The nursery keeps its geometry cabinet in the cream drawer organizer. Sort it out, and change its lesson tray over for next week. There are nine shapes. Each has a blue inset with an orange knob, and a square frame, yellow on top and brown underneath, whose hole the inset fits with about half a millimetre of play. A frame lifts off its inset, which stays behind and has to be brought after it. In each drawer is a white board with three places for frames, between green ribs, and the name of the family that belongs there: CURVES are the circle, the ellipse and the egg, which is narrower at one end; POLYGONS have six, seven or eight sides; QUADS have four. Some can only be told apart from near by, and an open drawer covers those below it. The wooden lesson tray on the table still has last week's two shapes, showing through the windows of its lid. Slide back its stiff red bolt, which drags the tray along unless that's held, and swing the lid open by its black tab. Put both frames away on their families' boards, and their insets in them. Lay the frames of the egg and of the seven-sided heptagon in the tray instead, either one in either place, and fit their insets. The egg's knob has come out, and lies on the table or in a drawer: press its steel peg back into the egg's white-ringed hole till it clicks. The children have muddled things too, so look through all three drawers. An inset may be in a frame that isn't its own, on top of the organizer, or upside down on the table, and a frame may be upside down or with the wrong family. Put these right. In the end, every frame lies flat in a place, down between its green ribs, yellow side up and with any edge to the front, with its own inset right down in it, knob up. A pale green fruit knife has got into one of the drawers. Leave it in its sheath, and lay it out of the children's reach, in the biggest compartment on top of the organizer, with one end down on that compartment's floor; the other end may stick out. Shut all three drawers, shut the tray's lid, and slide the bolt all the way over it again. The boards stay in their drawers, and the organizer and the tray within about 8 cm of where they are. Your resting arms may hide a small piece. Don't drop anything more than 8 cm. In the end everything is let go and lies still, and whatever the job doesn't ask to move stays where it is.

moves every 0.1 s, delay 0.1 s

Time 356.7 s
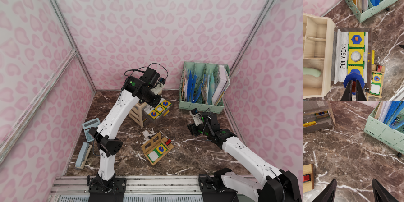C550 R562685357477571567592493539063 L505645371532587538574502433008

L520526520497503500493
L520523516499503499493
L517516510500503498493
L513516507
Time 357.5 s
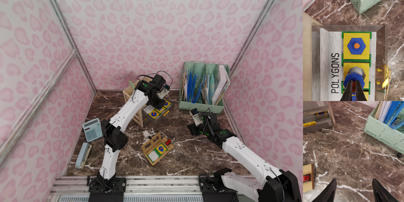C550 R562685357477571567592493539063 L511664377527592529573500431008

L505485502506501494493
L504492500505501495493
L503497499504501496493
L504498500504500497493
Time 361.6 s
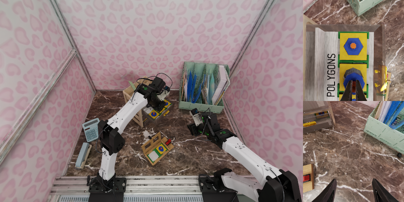C550 R562685357477571567592493539063 L512665376530590531573499431008

L500498504
L500498505
L500498504
L500499504
L500502503
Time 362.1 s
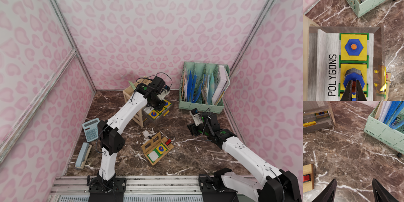C550 R562685357477571567592493539063 L512664376531590532573500431008

L500503502
L501503501
L501504500
L501504500
L501504500
L501504500
L501504500
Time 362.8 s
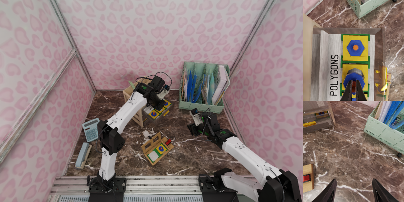C550 R562685357477571567592493539063 L511664377531589533573500432008

L501503500
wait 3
L502500499
L503500498
L503500498
L503500498
L502499498
L502499498
L502499498
L502500499
L502499499
L502499499
hold
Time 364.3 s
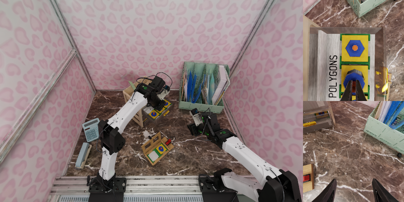C550 R562685357477571567592493539063 L512665377530590532573500431008

hold
hold
hold
L499501500
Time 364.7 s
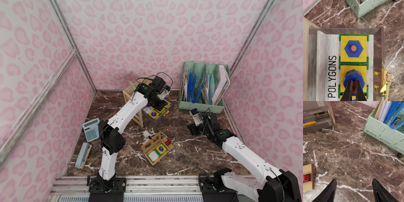C550 R562685357477571567592493539063 L512665377531590532573500431008

L499502500
L500503500500501500493
L500505499
L500505499
L500505499
L501502500
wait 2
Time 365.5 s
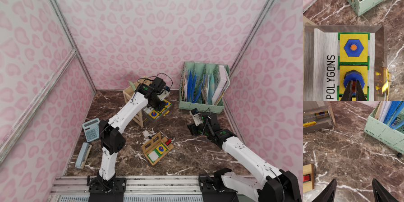C550 R562685357477571567592493539063 L512666377530590531573499431008

L501501500
hold
hold
L499500498
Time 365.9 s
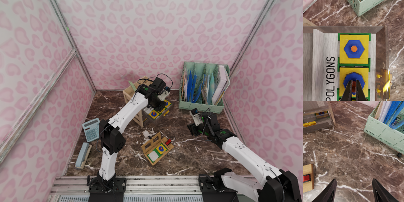C550 R562685357477571567592493539063 L512667377530590531573499431008

L499500498
L500498498
L500497498
L499497498
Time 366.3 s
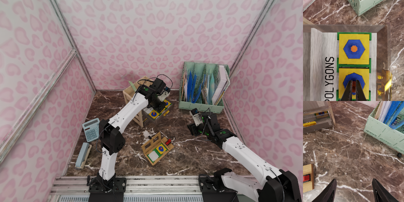C550 R562685357477571567592493539063 L512668377530590531573499431008

L499497498
L499497498
L499496498
L499497498
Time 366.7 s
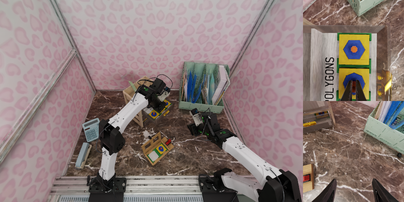C550 R562685357477571567592493539063 L513668377530590531573499431008

L499497498
L499497498
L499497498
L499497498
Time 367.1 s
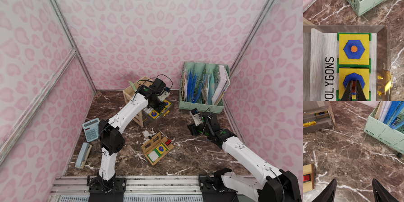C550 R562685357477571567592493539063 L513668377531590532573500431008

L499497498
L499497499
L500498499
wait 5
L500500499
L500502500
L500502500
L500503500500500501493
L500503500499500501514
L500502500499500501513
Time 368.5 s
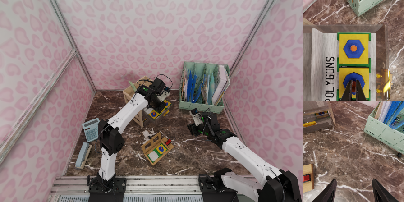C550 R562685357477571567592493539063 L512668377531590531572499431008

L500503500500500501511
L501501504
L501501505
L501501505
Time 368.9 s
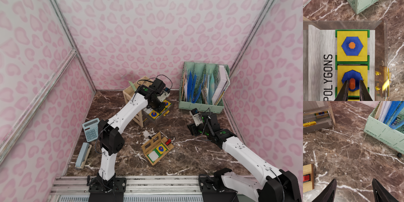C550 R562685357477571567592493539063 L512668376531590530572498430019

L501501505
L501501504
L501491503
L500481502
L499473501
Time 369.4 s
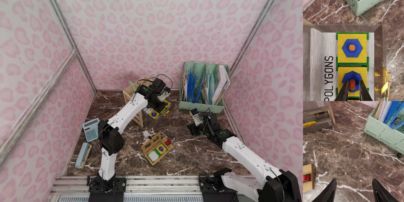C550 R562685357477571567592493539063 L513666376532589532572499430019

L497478499497499502500
L486494494492498507500
L476507490489497510500
L474513488489497510518
